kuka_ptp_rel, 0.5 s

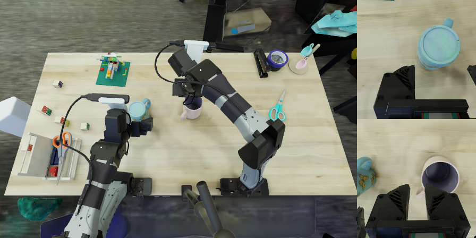R joints 38 111 110 -70 6 37, 358 12 176, 32 12 -94, 3 -99 -11, 26. L joints -7 46 33 -33 -2 -2, 272 223 133, 70 -5 -72, -7 -100 0, 93. Camera -14 35 863, 36 0 -93, 0 -100 0

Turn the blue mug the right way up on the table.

R: GRIP(26.0)
L: PTP_REL {A1 -0.09, A2 14.41, A3 -2.31, A4 17.62, A5 -0.10, A6 -0.34}
